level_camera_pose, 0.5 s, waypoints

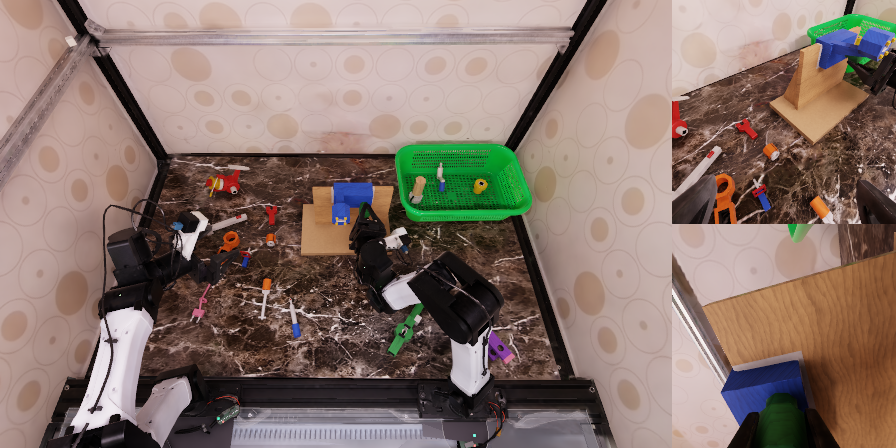R 76 763 515, -2 0 100, -28 96 0, 27. L -260 690 385, 62 36 69, 75 -1 -66, 90. Camera 912, 0 85 53, 100 0 0
R519691379498500600472596500027 L435673346562536569575499434090

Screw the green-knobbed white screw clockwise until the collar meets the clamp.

R519691379498500600472596500062 L435673346562536569575499433089
